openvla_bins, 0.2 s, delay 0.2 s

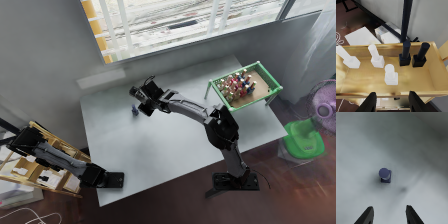R -126 -28 980, -52 10 85, 48 -78 39, 44. L -686 227 1060, -79 0 61, 36 -81 47, 44. Camera 962, -1 -47 -88

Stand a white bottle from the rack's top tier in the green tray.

128 128 128 128 128 128 123 128 128 128 128 128 128 121
